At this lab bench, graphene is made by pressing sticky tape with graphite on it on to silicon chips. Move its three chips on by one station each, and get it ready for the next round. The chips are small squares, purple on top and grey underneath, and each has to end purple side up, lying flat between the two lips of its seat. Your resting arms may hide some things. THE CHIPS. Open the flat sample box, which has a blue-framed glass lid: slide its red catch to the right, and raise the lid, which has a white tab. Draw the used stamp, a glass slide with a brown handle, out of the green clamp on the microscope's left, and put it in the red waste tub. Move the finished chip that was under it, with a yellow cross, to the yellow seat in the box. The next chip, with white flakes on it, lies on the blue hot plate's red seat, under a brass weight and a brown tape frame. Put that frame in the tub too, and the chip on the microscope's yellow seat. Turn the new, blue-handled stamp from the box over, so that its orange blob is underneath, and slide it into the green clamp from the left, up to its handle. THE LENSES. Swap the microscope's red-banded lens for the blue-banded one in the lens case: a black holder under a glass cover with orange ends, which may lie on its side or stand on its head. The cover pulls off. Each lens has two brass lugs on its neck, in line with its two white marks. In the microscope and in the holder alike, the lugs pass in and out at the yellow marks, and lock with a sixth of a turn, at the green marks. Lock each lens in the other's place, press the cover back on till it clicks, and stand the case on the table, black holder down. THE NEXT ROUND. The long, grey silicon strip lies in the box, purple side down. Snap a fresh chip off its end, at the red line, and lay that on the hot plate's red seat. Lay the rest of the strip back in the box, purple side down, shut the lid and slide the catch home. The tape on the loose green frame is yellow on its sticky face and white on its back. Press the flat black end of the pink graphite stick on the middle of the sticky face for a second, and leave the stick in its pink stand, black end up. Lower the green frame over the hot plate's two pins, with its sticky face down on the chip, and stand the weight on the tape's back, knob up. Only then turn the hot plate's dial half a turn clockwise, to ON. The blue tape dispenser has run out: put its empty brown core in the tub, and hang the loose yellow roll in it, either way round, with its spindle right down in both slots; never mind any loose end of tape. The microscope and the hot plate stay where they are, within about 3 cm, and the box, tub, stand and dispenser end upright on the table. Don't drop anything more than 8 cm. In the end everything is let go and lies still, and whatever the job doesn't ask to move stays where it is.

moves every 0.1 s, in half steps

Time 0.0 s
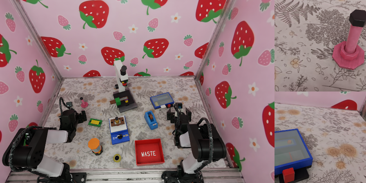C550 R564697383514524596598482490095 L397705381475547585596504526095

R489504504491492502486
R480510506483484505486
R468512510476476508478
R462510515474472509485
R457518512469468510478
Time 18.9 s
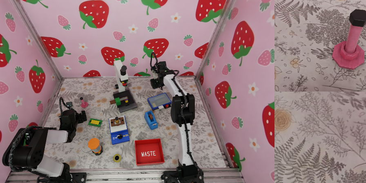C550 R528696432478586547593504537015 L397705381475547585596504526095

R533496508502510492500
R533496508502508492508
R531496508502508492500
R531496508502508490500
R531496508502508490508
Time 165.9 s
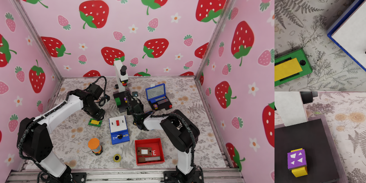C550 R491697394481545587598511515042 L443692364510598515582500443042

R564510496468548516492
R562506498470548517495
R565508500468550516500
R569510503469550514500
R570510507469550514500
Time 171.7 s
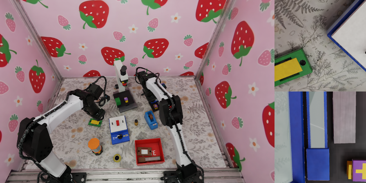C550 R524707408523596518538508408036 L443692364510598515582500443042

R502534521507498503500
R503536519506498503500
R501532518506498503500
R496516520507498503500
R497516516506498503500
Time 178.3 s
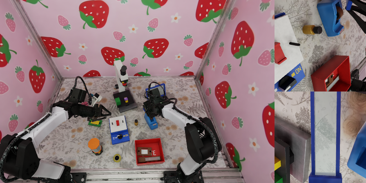C550 R510695380464579549542561432026 L459677358580558516560420492056

R423396465547476552490 L541440500494482444500
R423392465547476554490 L539436499496482444500
R424390463549476554490 L538432501497484442500
R424386463548476556490 L540430502499484443500
R424384459548476556490 L540428502499484443500
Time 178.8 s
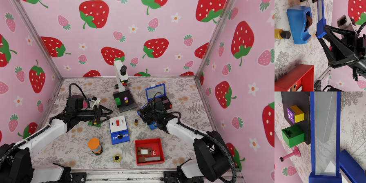C550 R501690371442560555533579448026 L463674357589538525537407507056

R426380459548476558490 L539424499501484443500
R429376456550476558490 L528428503506488456500
R431374454550476558490 L517436507510492471500
R447384469542482547490 L506444509514496482500
R453382471540484546490 L506460503512498488500
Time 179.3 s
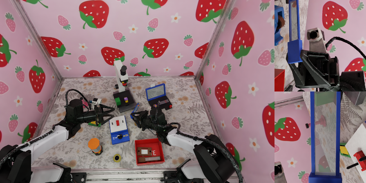C550 R490682361422532554515593468026 L467668357593519531516402513056

R459386472538486544490 L504470501512500492500
R460398464537484542490 L504474499511500494500
R469414472530488534490 L502478498511500496500
R472420476527490532490 L502478498511500496500
R474422477525490529490 L502480498511500496500
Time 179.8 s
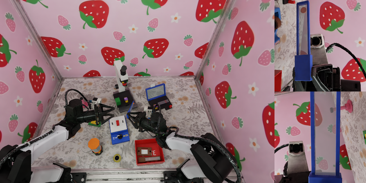C550 R485675357416513552502598479026 L467667358593518531515402513056

R476426475523490527490 L502480498511500496500
R480432476521490526490 L503480496511500496500
R482434476522492525490 L503480496511500496500
R480438476520492524490 L503480496511500496500
R480436476520490524490 L502480498511500496500
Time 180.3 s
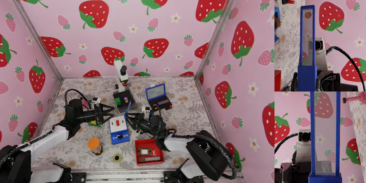C550 R482673355413503549495599485026 L467666358593517531514402513056

R484438479518492522490 L502482498511500498500
R491442484517494518490 L502484498509500498500
R493444484515496515490 L502488498507500497500
R492450486513496515490 L503488496507500497500
R492454486512496512490 L503488496506500499500
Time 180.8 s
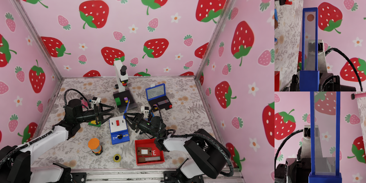C550 R481671354412499548492599488026 L467665358593517532514402511056

R492456486510496512490 L503490496506502499500
R494456489510496510490 L505492497506502499500
R494456489510496510490 L504492499506502499500
R494456489510496510490 L505492497506502499500
R494458489510496510490 L505492497506502499500
R494456489510496510490 L504492499506502499500
R494458489510496510490 L504492499506502499500
R496458491510496510490 L502492498506502499500
R496458491510496510490 L504492499506502499500
R496458491510498510490 L504492499506502499500
R496458491510498510490 L504492499506502499500
R496458491510498510490 L504492499506502499500
R496458491510498510490 L502492498506502499500
R496458491510498510490 L502492498
R496458491510498510490 L502494498
R498458491510498510490 L502494498
R498458491510498510490 L502494498
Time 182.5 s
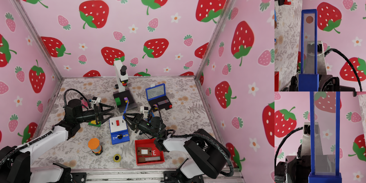C550 R480670353412497547491599489026 L467665358593516532513401511056

R497462493508498510490 L502494498
R499466496507498507490 L502494498
R497468495507498507490 L502494498
R499468496507498507490 L502496498
R499470496507498507490
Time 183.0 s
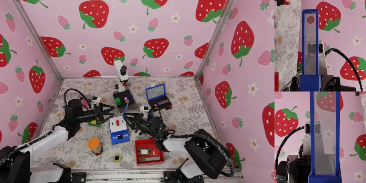C550 R481669353412497547491599489026 L468665358594515532513401509056

R499468496507498507490
R498470498507500507490
R498470498507500507490
R499458496508498510490
R498446491512498512490
R497446493512498512490
R497450493512498512490
R498464498508500510490
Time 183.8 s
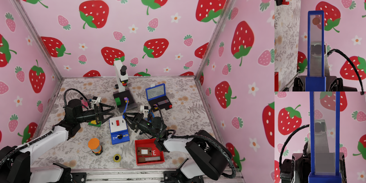C550 R481667352412494547489599491026 L468664357594515532513401508056

R498474500505500507490
R500482502503500505490
R500488502502500502490
R498488502
R498488502
R500488502
R500488502
R500488502
R498488502
R498488502
R498488502
R500488502
R500488502
R500488502
R498488502
R498488502
R498488502
R500488502
R500488502
R498488502
R498490502
R500490502
R500490502
R498490502
R498490502
R498490502
R500490502
R500490502
R500490502
R498490502
R498490502
R498490502
R500492500
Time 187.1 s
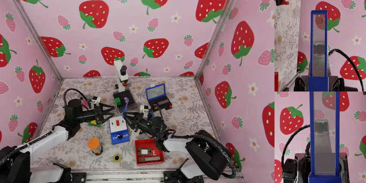C550 R480666352412493547488599492026 L468664357594515532513401508056

R500494500
R500494500
R500494500 L517500507500500498500
R500494500 L536502515499500496500
R500494500 L552504524
R500494500 L550506534495496493500
R500494500 L536496535499492494500
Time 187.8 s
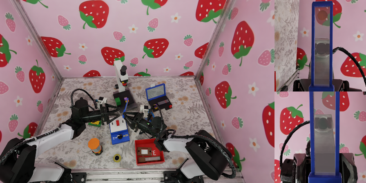C550 R480666352412493547488599492026 L476666357595514528512401509056

R500494500 L528488534501492494500
R500494500 L525488531501492496500
R500496500 L521490528501492496500
L519498526498492498500
L517502526496494499500
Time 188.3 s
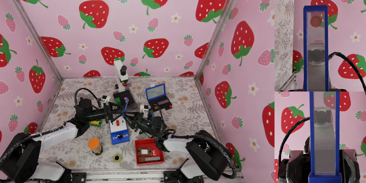C550 R480665352412492546487599492026 L480665359595512528510401507056

L519502526496494499500
L516500525496494499500
L514502523498494500493
L516502523498494500493
L516502523498494500493
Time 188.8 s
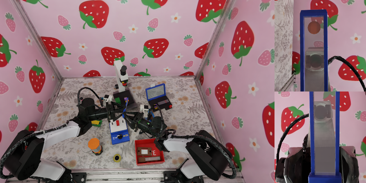C550 R480665352412492546487599492026 L483665361595512528511401507049

L510504520496494499500
L506502520496494499500
L503502519496494499500
L503502519496494499500
L503502517496494499500
L503502517496494499500
L503502517496494499500
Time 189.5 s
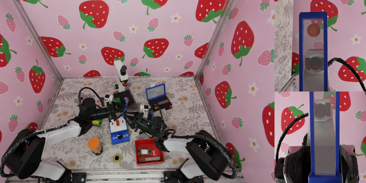C550 R480665352412492546487599492026 L484665361595512529510401507047

L503502517
L503502517
L503502515
L504502513
L504502511
L502502511
L502502511
L502502511
L502502511
L502502511
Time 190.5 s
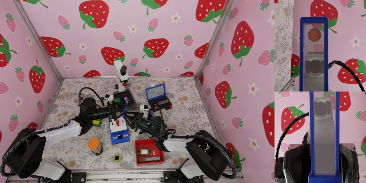C550 R480665352412492546487599492026 L484665362595512530510401508047

L502502509
L501500506
hold
hold
hold
hold
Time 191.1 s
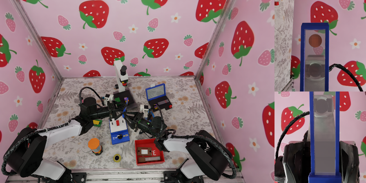C550 R480665352412492546487599492026 L484665363594512531510401509047

L500500500500502500460
L500500500500500500460
L500498500502500500474
R500504500 L500498500502500498476
R500504500 L500498500502500498476
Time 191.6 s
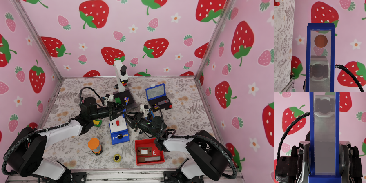C550 R481665353412492547487599493026 L484666363594513531510401509025

R500504500 L500498500502502498476
R500504500
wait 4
L500496498
L500496498
L500496498
L498496498
L500496498
L501496496
L501496496
L500496498
L498496498
L498496498
L500496498
L501496496
L501496496
L500496498
L498496498
L500496498
L500496498
L501496496
L498496498
L500496498
R500502498500498500521 L500496498
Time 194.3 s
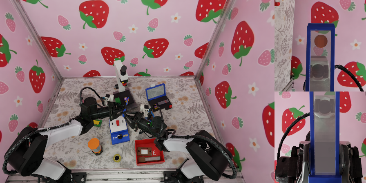C550 R481665353412492547487599493026 L484666363594512531510401509025

R500502500500498500521 L501496496
R500502500500500500514 L498498498
R503502505 L499500496
R503502507 L499502496
R504502509500506500500 L501504496
R504502509500506500500 L499504496
R504502509500506500500 L499504496
R529504497500506500500 L499504496
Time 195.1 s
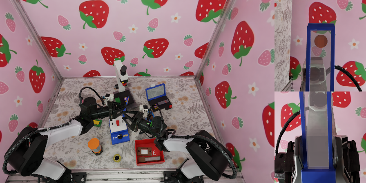C550 R480665351411492544487599492045 L484665364594511531509401508025

R554506484500506500500 L499504496
R573506469 L499504496
R581500469502506500500 L499504496
R553500480 L482516499508508512490
R526508491 L463528503516514523490
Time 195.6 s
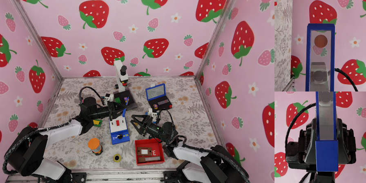C550 R491664346411490545486599494045 L483666364595512530511401505025

R508514500 L448538506525520531490
R507516505496504497500 L447540502528524536490
R509512506 L451544493529530538490
R509510506 L452550485527532540490
R509508508 L450556484525532539490
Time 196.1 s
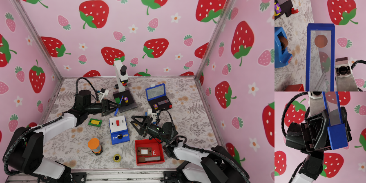C550 R491665345411491544487599493045 L473669368594526523530406483025

R509508508 L448562484523532539490
R509508508 L448566484523534541490
R509508508 L448564484523534541490
R509508508 L450560484523534539490
R509506508 L450560484521534539490
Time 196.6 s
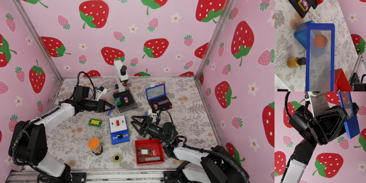C550 R491666345411492544487599492045 L464677371589544515545421458025

R509504506 L449560488521532539490
R505500505 L448558494521530541490
R506500503 L449558498521528541490
R505498505 L450556505522528543490
R505498505 L451556509522528543490
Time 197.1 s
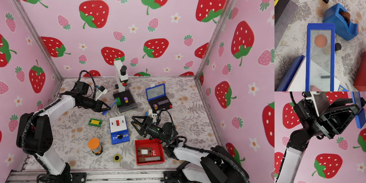C550 R492666345411492545487599492045 L457684374581558511551440438025

R504498503 L451556513520528543490
R504498503 L452554515520528543490
R504498503 L454554518520528543490
R504498503 L457552520520528543490
R504498503 L459552523520528543490
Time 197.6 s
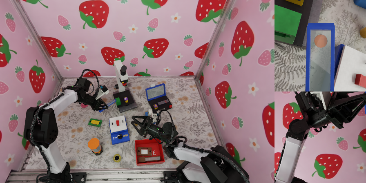C550 R492666345411492545487599492045 L450692383566574513550470418025

R504498503 L461550521517526540490
R504498503 L462546515514522535490
R504498503 L468540508510520531490
R502496502 L474532497504514523490
R502496502 L478526498500510520490
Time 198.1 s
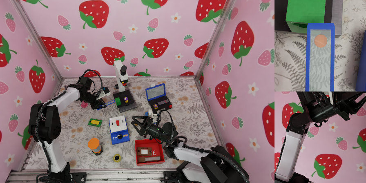C550 R492667345411493545488599491045 L446697389554582516543489410025

R502494502 L482524499501508518490
R502496502 L484524501499508516490
R502496502 L484526499499508516490
R502496502 L484524501499508514490
R502496502 L484524499499508514490
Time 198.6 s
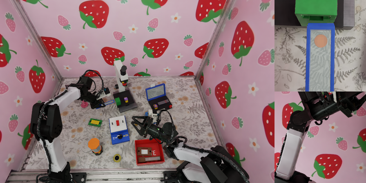C550 R492667345411493545488599491045 L443699392548586519538498408025

R502494502 L486520497500506512490
R502496502 L489518494496504509490
R502496502 L492516490495502507490
R502496502 L494514487493502505490
R502496502 L494514487491500504490
